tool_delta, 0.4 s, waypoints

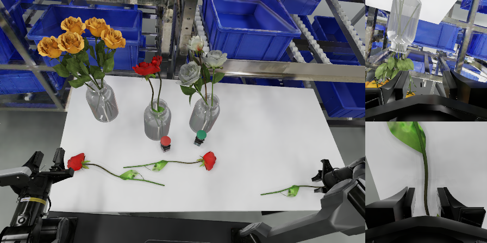R 641 807 184, -1 100 -1, 8 1 100, 31. L -299 635 208, -8 24 97, -97 22 -13, 48. Camera 845, 11 88 47, 99 -13 0

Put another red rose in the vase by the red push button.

R499500531499499500499 L500500500500500500501
